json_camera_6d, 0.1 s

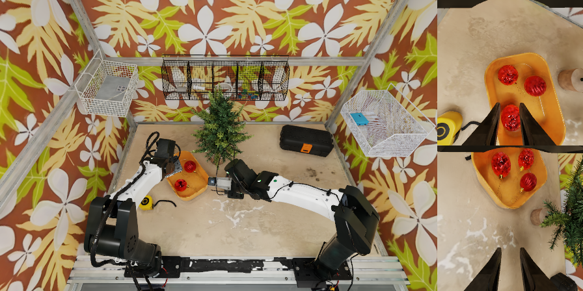R 34 157 845, -40 13 91, 10 -98 19, 30. L -208 96 907, -7 11 99, 93 -35 10, 31. Camera 883, 0 -62 -78
{"right": {"position": [0.034, 0.157, 0.845], "rotation": [-0.909, -0.169, -0.381, 0.104, -0.977, 0.186], "gripper": 0.030}, "left": {"position": [-0.208, 0.096, 0.907], "rotation": [-0.363, -0.929, 0.076, 0.929, -0.355, 0.102], "gripper": 0.031}}

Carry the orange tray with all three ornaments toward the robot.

{"right": {"position": [0.004, 0.174, 0.843], "rotation": [-0.934, 0.033, -0.355, -0.138, -0.952, 0.272], "gripper": 0.030}, "left": {"position": [-0.213, 0.105, 0.906], "rotation": [-0.418, -0.880, 0.227, 0.907, -0.392, 0.154], "gripper": 0.030}}
